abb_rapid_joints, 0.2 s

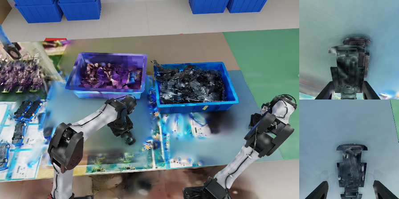R joints -50 132 110 -67 1 -23, 295 -654 27, 1 -1 -100, -45 -89 1, 70. L joints -38 120 97 -66 1 -67, 319 65 51, 0 0 -100, 48 -88 -1, 45. Camera -86 -49 932, 56 -4 -83, -7 -100 -1
T_ROB_R: MoveAbsJ [-49.5,132.1,110.5,-66.6,0.6,-22.9], vmax, fine, tool0;
T_ROB_R: g_MoveTo 70.4;
T_ROB_L: MoveAbsJ [-37.6,120.4,96.7,-66.0,0.7,-66.5], vmax, fine, tool0;
T_ROB_L: g_MoveTo 45.0;

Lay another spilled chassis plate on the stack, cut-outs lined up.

T_ROB_R: MoveAbsJ [-49.7,132.6,110.0,-66.4,1.2,-23.2], vmax, fine, tool0;
T_ROB_R: g_MoveTo 69.4;
T_ROB_L: MoveAbsJ [-38.5,123.1,98.6,-65.3,0.5,-67.5], vmax, fine, tool0;
T_ROB_L: g_MoveTo 34.7;
